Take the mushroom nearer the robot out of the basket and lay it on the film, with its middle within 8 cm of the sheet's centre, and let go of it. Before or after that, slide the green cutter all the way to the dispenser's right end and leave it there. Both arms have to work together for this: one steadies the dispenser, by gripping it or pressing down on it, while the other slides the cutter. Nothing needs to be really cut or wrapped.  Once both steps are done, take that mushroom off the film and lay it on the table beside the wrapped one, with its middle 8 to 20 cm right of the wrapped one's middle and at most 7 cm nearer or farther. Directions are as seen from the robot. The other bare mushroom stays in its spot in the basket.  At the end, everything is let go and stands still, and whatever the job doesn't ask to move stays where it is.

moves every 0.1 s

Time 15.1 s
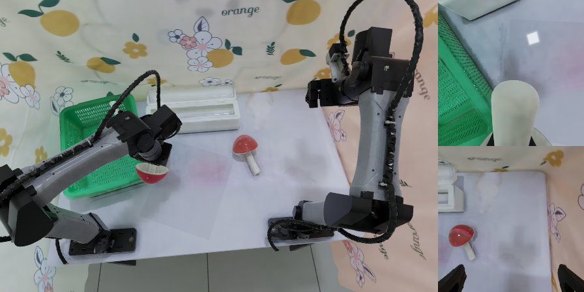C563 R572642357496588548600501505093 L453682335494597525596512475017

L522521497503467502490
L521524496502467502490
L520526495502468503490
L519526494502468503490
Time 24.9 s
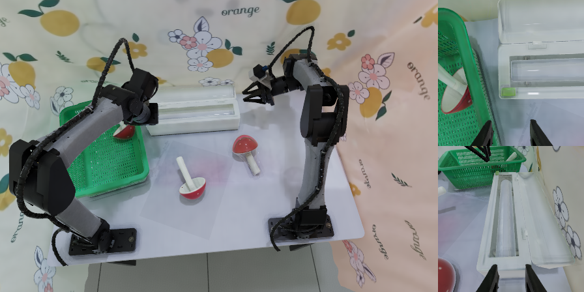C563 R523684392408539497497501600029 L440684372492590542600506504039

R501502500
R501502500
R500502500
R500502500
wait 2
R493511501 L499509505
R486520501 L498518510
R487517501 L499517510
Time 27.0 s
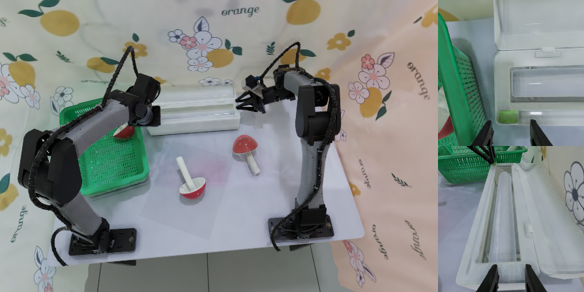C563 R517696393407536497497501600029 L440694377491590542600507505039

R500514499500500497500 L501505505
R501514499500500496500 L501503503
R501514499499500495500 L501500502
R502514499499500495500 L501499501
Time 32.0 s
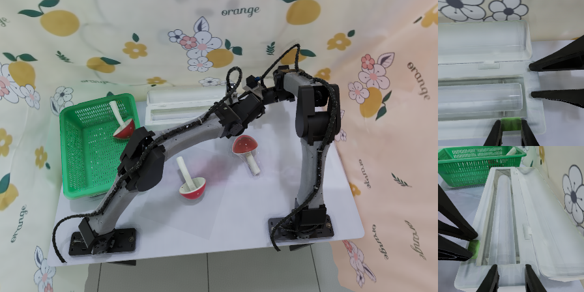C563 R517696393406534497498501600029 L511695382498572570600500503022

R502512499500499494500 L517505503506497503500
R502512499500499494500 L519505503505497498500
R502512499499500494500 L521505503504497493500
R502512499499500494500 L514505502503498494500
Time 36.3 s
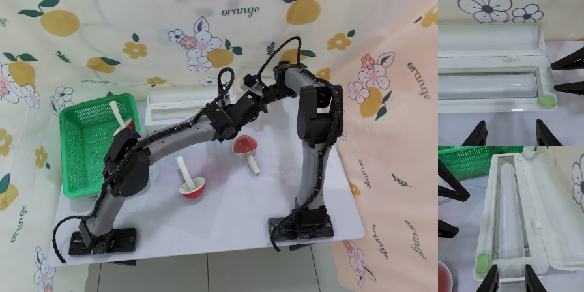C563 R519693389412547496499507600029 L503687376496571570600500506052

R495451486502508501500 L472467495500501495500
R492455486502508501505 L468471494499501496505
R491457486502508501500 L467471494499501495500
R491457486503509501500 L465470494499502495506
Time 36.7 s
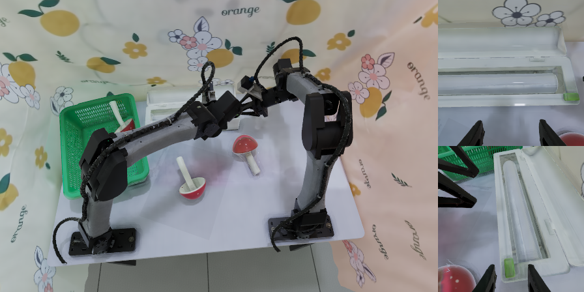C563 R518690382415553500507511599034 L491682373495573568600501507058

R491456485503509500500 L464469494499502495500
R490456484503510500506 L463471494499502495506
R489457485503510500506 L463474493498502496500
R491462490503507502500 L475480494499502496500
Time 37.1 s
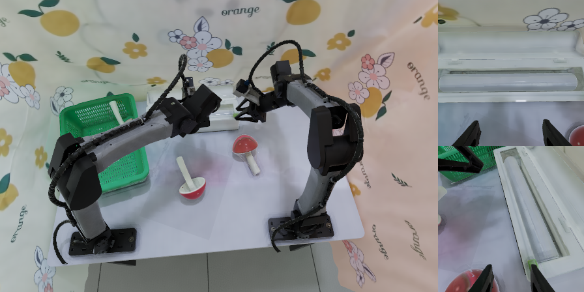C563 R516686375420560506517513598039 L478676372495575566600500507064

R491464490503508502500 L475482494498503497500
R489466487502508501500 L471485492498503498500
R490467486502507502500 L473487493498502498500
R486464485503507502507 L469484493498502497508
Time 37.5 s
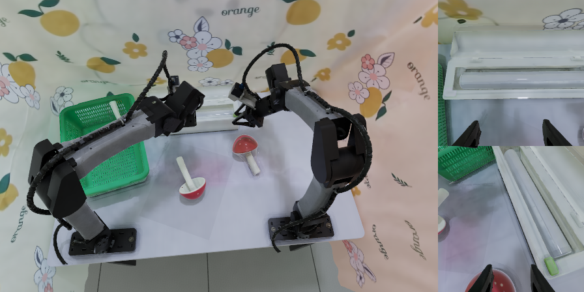C563 R514685370425565508524516596039 L469675370495576564600501507064

R485466485503509501507 L468483492498503497508
R486470485503508501500 L470487492498503498500
R484470484503509501500 L467487492498502498505
R484472486502510501500 L467488492498503498505
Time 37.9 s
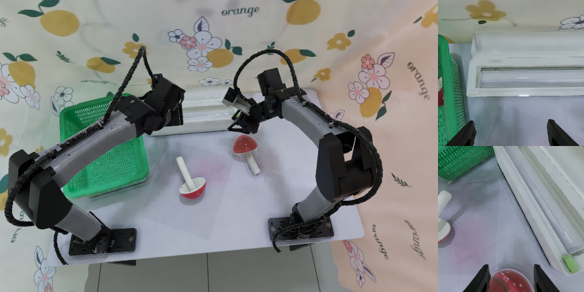C563 R511684364431571512532515593045 L459672369496578563600500507074

R484473486502509501500 L468490491497503498500
R482474486502509501507 L465489491498503498500
R482475486502510501507 L465489491498504498500
R484475489503509502500 L472491491498504498500
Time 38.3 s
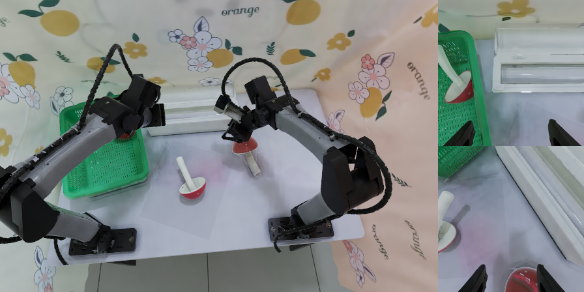C563 R506685357440578515542515590052 L444670367495580560600501508076

R483475488503509502500 L471490492498504499507
R481476488502510502500 L470491492498504499507
R484476491503508504500 L477493492498504499500
R483476489502509504507 L476492491498504498500
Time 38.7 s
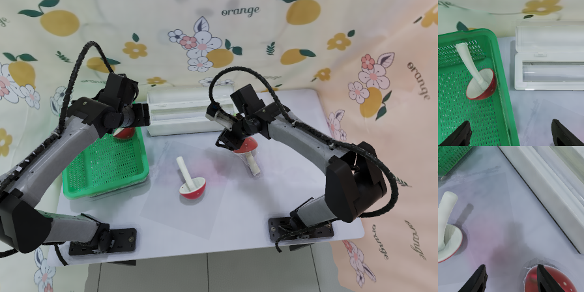C563 R502686351447583518550513586053 L434669365494582558600502508082

R483477488502510503507 L475491491498505498500
R478477483501511502506 L468492491498504498507
R477478480500511501500 L466491491498504498507
R479479481499513501505 L470491491498505498506
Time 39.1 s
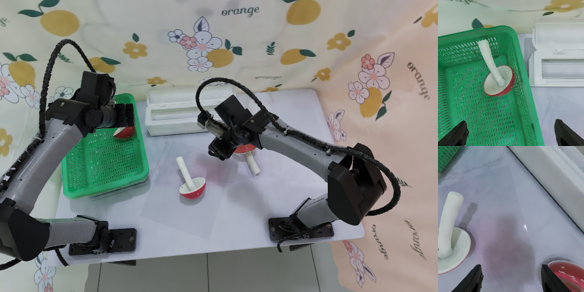C563 R497688344456587521557509581061 L421668363494583555600502509089

R480478483499514501500 L472492491498505498500
R477477483499514501505 L473492491498506499500
R475477484498514501500 L474491492499506499500
R473480482497515500506 L486491494500506498500
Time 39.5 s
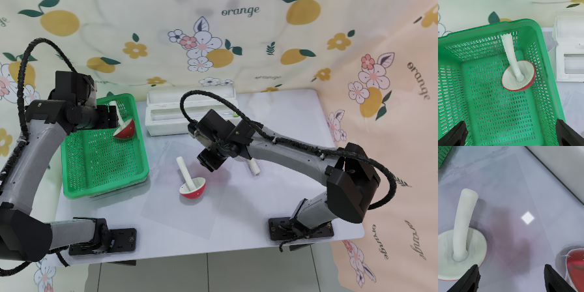C563 R491689337467591523566505575067 L410668361493586551600503509090

R474483480496516500500 L498490496502506498500
R474484478495517499506 L506489498503505497500
R475485477495517499500 L506489499504504497500
R481483485496514502500 L506489500504502497500
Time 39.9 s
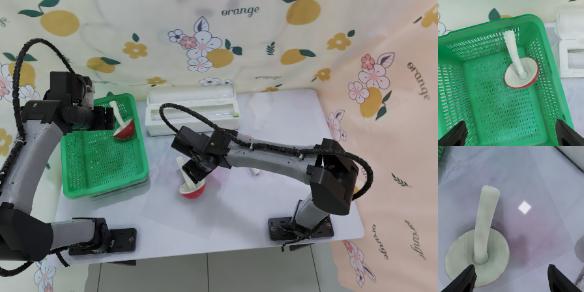C563 R484690328479595524574500567073 L409668360495586550600503505090

R484483486496513502500 L505488500504502497500
R486483488496513502500 L504490500503501498500
R482482487497511503500 L503493501
R484483488497508504500 L501495502
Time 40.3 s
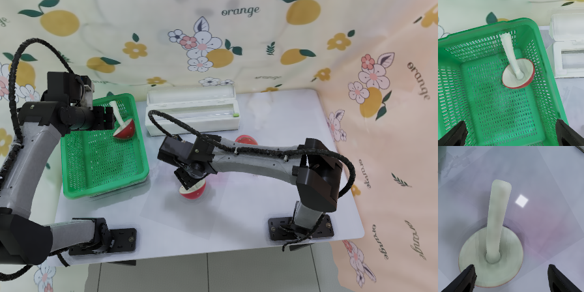C563 R482691325486596524580496560073 L410666360497586552600502504090

R488483490497507504507 L501496502
R488482493497507505507 L500497501
R486482493497506505500
R486483492497506505500
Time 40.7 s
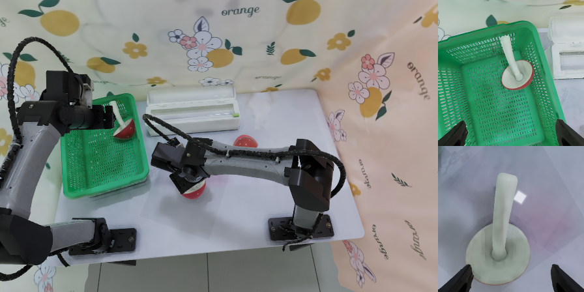C563 R480692322491597524583494555079 L410665360497585553600501504090

R487483491497505505500
R487483491497505505500
R488482493497504506500
R490482496497503506500
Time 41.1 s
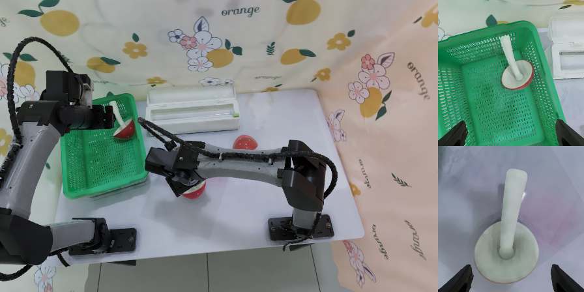C563 R478692320493597523585493553079 L410665360497585553600501504090

R492482498498503507500
R492482498498502507500
R491482499498501507500
R491482498498501507500
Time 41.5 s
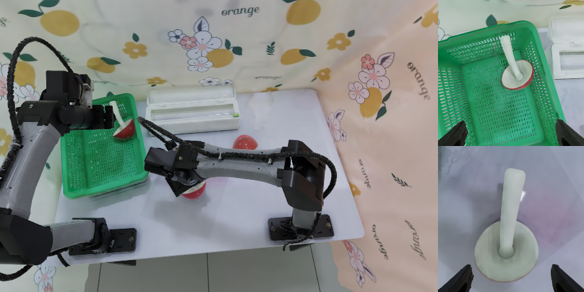C563 R478691320493597523586493551079 L410665360497585553600501504090

R491483498498501507500
R495488498498500505500
R498492498498500504500
R499493498499500503500
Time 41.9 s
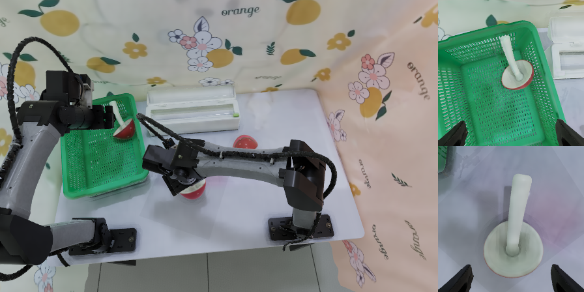C563 R476689319490597522586497551079 L410665360497585553600501504090

R499493499
R500495500
R500498501
hold
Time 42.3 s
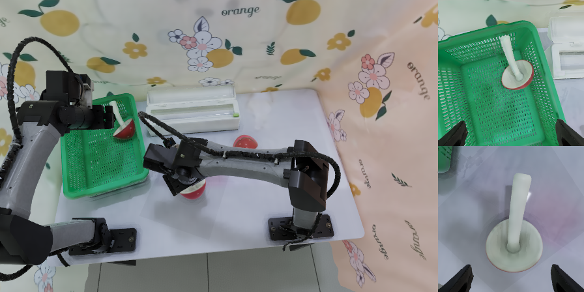C563 R476688319489597521586499551079 L410665360497585553600501504090

hold
hold
R497508508500502500488
R495516515500505500488
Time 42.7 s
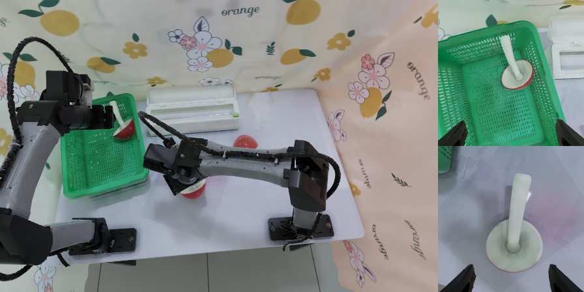C563 R476688319489597521586499551072 L410665360497585553600501504090

R492525521500507500478
R491533523500508499484
R492534518500507498491
R493532513500504498500
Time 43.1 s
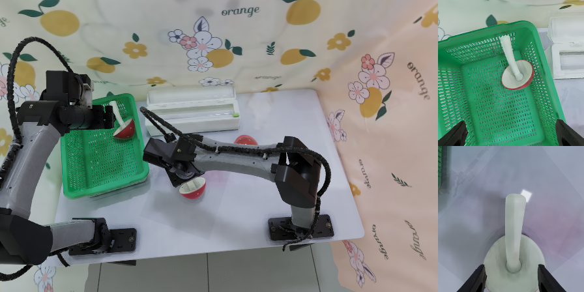C563 R474693325489597522590500544053 L410665360497585553600501504090

R495529510
R498529509
R501529507499501496500
R503528505499500496500
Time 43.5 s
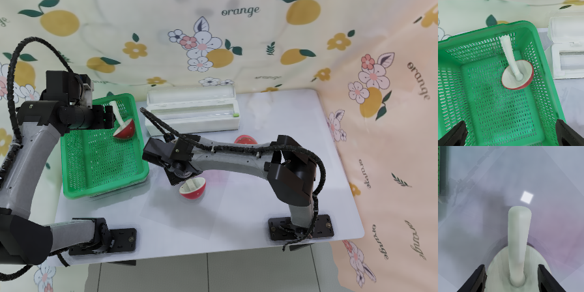C563 R472696327488597523590501543053 L410665360497585553600501504090

R503527504499500496500
R503527503499500496500
R503527504499500496500
R503528503499500496500
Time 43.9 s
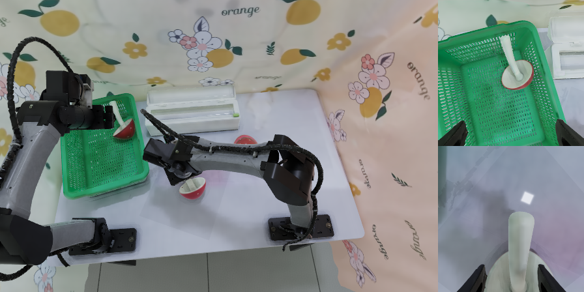C563 R471699328487596523590502543053 L410665360497585553600501504090

R504527503499499495500
R504524502499499495500
R505521501499499496500
R505519501499499496500
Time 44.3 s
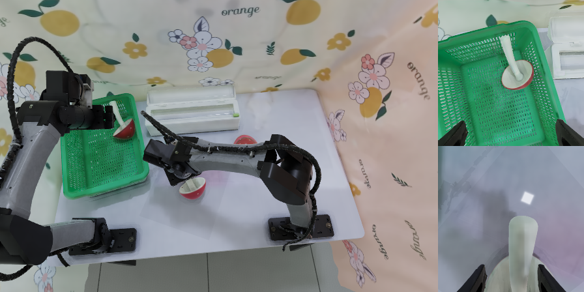C563 R471701328487596523591502542053 L410665360497585553600501504090

R506519501499499495500
R506517501499499495500
R505516500499499496500
R505511500499499497500
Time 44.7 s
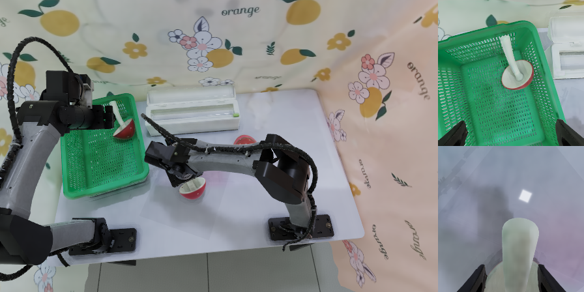C563 R472705328490597522590499543053 L410665360497585553600501504090

R502504500
hold
hold
hold
hold
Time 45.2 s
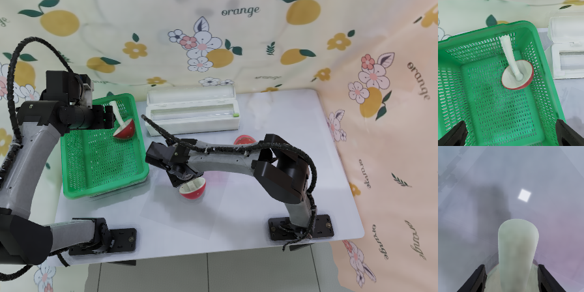C563 R472705328491597522590499543053 L410665360497585553600501504090

R500499500500501500460
R500499500500500500460
R500499500500500500467
R500499500500500500482
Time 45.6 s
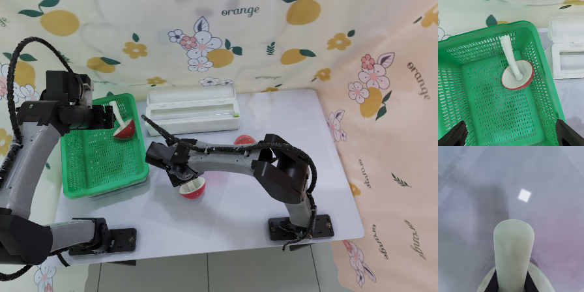C563 R472705328491597522590499543018 L410665360497585553600501504090

R500499500500501500483
R500499500500500500483
R501491500
R503482499
R509468500
R513455500
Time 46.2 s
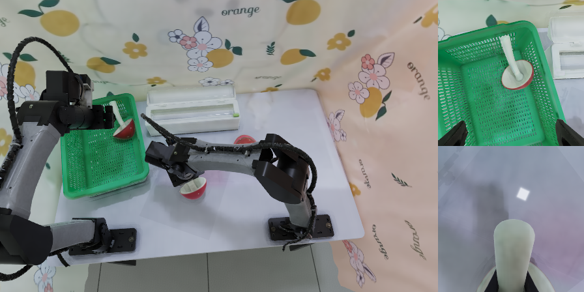C563 R473704328493597521590497543018 L410665360497585553600501504090

R519446502
R522442502502500503490
R517457501
R510474499
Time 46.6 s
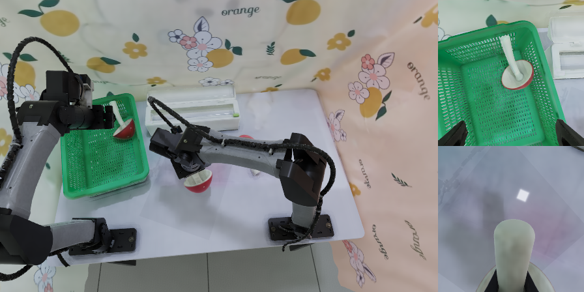C563 R479690329492597522591498542018 L410665360497585553600501504090

R505487498
R502490498
R500490499
R499490500
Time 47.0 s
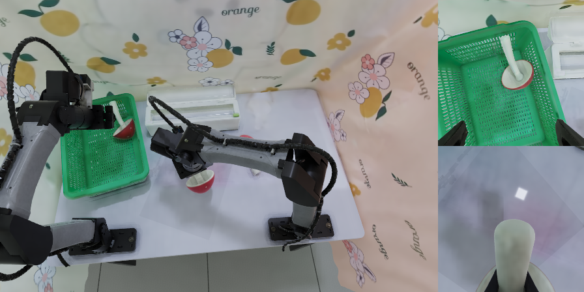C563 R480690329493597522590497543018 L410665360497585553600501504090

R498490500
R498490500
R499492500
R499495500
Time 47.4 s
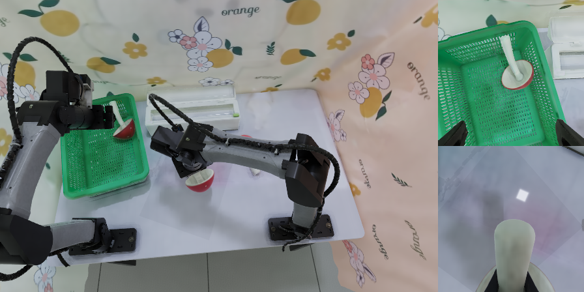C563 R480688329491597522590498543018 L410665360497585553600501504090

hold
hold
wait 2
R512497504499501500490
R524492507499502500490
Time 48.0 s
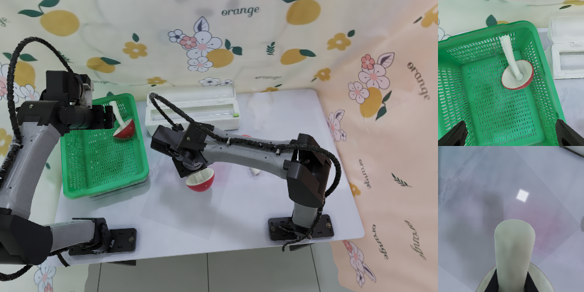C563 R481687329491597523590499543018 L410665360497585553600501504090

R537488509499503500490
R545488509499504499490
R540493505498502498490
R540497504497502497490
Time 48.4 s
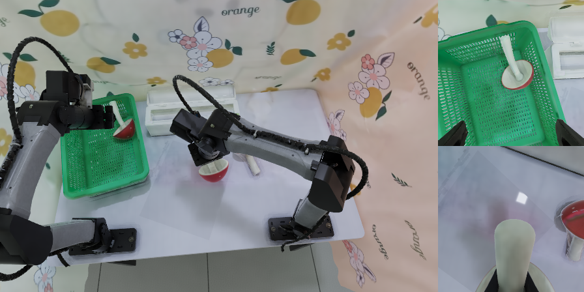C563 R491680334489596525592500538018 L410665360497585553600501504090

R541500504497501497490
R539501503497501497490
R540500503497501497490
R540500504497501498490
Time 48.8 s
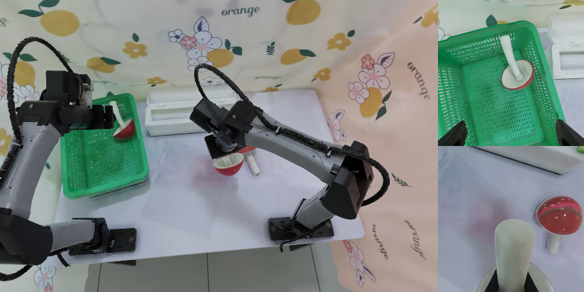C563 R504676338491596526594500534018 L410665360497585553600501504090

R533503501496500498490
R534504501496501498490
R535504502496500498490
R539506503496500498490
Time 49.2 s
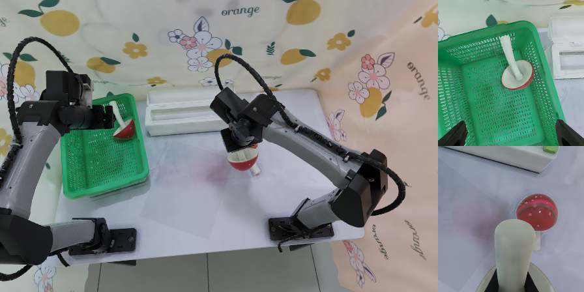C563 R515674342492596526595500531018 L410665360497585553600501504090

R542506504496501498490
R538507502497500498490
R535508501496499499490
R533509501496499499490
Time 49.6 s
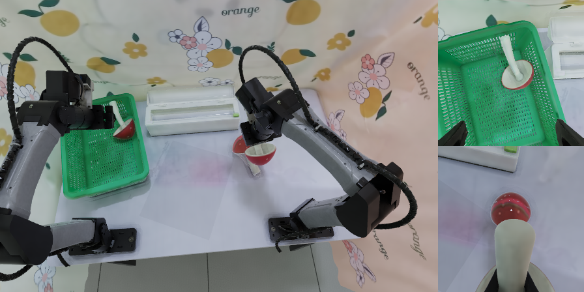C563 R529673345493596526596499526018 L410665360497585553600501504090

R532509502496499499490
R531509502496499499490
R530509502496499500490
R529510502496498500490
